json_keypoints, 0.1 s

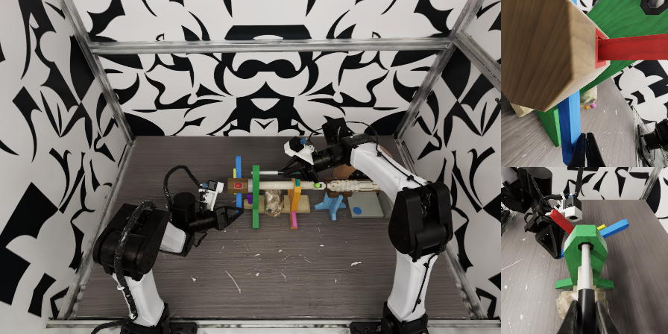R 405 -44 205, 0 88 -47, 100 0 1, 15. L 332 96 98, 38 -90 -21, -54 -40 74, 0. Camera -126 59 882, 63 0 -78, 0 -100 0
{"right": {"points": [404.0, -149.9, 261.9, 386.9, -44.2, 204.8, 422.2, -44.3, 205.1]}, "left": {"points": [286.0, 204.0, 122.7, 326.5, 91.8, 105.5, 337.3, 99.8, 90.7]}}

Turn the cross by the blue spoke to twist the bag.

{"right": {"points": [405.2, -150.8, 260.6, 396.2, -45.1, 203.6, 416.2, -45.2, 203.8]}, "left": {"points": [312.2, 206.7, 92.6, 349.5, 92.7, 81.3, 361.3, 99.8, 66.9]}}
